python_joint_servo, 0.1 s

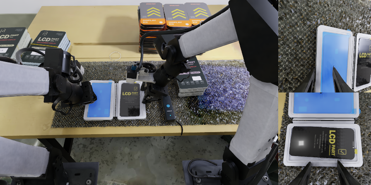R joints 23 107 57 -28 -30 -65, 285 -13 22, -3 54 -84, 100 3 -1, 52. L joints -2 78 26 -12 15 -11, 268 179 23, 42 -26 -87, 4 -95 31, 36. Camera -103 16 547, 60 -2 -80, -2 -100 0
right.servo_j([0.409, 1.865, 0.995, -0.484, -0.524, -1.127])
right.gripper.move(0.052)
left.servo_j([-0.034, 1.363, 0.462, -0.218, 0.258, -0.199])
left.gripper.move(0.036)

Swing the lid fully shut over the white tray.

right.servo_j([0.409, 1.875, 0.989, -0.483, -0.522, -1.127])
right.gripper.move(0.051)
left.servo_j([-0.053, 1.355, 0.458, -0.220, 0.282, -0.222])
left.gripper.move(0.035)
